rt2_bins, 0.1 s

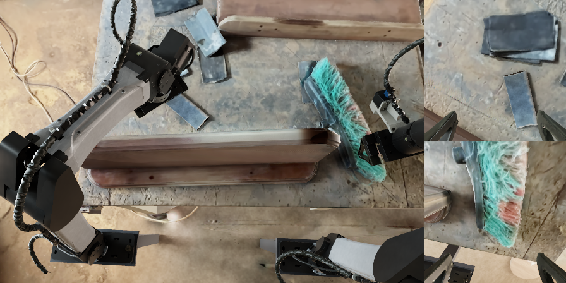R 250 -389 134, 6 2 -100, 31 -95 0, 93. L 366 143 114, 28 21 -94, 60 -80 0, 89. Camera 52 -12 808, 28 1 -96, 5 -100 0

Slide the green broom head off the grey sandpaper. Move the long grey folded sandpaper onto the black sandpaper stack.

0 127 127 124 128 130 129 0 129 124 122 128 129 133 14
